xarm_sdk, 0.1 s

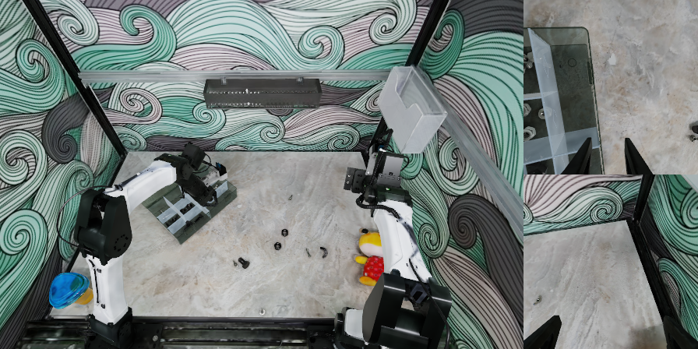R 400 -400 245, 76 -15 -64, -20 -98 0, 92. L 411 103 104, 11 -37 -92, -72 -67 18, 30. Camera -109 -85 866, 64 1 -76, 1 -100 -1
right.set_servo_cartesian([400.0, -399.6, 244.7, -179.7, -50.5, -11.6])
right.set_gripper_position(850)
left.set_servo_cartesian([410.7, 103.1, 103.6, 168.8, -19.8, -43.4])
left.set_gripper_position(275)

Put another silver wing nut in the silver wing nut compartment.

right.set_servo_cartesian([399.9, -399.5, 244.7, -179.7, -50.5, -11.6])
left.set_servo_cartesian([423.5, 65.3, 116.1, 172.6, -26.4, -42.9])
left.set_gripper_position(278)
